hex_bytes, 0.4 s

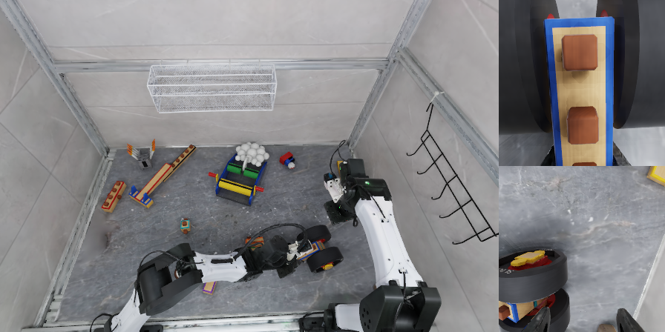R 299 724 372, 11 96 25, 94 -18 28, 52. L 185 875 286, 77 58 26, 30 2 -95, 31. Camera 912, 2 79 61, 100 -2 0

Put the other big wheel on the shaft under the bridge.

7507F982B845849A496967FD7FB7FF800800800FFF
